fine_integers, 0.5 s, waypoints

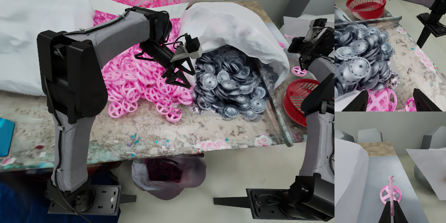R 713 -589 97, 98 -12 -18, -12 -99 -1, 5. L 367 -18 162, -27 -78 -56, -95 32 1, 65. Camera 6 52 522, 53 1 -85, 2 -100 0
71327,-58949,9748,23522,-1490,19673,526,36667,-1825,16242,13231,-18206,6870,6490

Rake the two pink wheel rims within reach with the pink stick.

71383,-58781,9678,23569,-1504,19676,0,36659,-1820,16295,13236,-18207,6924,6610
